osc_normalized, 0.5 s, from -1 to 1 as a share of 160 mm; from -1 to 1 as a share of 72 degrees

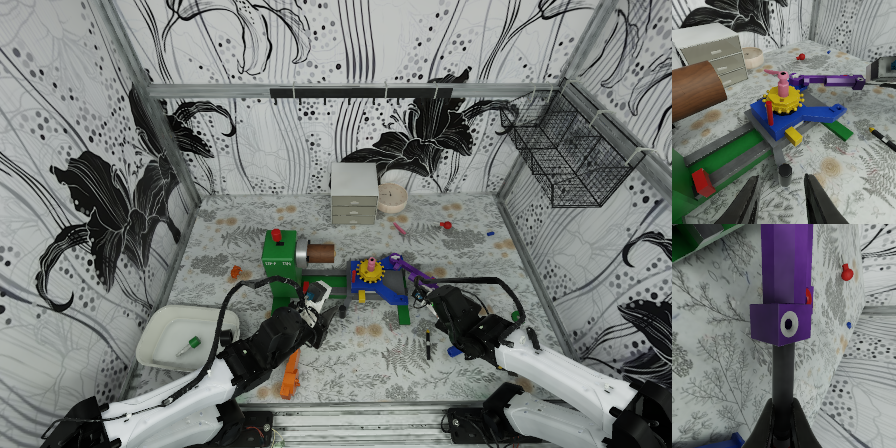R 255 -253 99, 70 -26 -67, 52 -46 72, 13. L 222 76 168, 71 -60 -37, -64 -76 0, 31. Camera -125 60 884, 64 -1 -77, -1 -100 0

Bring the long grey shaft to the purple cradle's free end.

[0.050, 0.059, 0.005, 0.000, 0.000, 0.000, 1.00, 0.000, 0.000, 0.000, 0.000, 0.000, 0.000, 0.37]
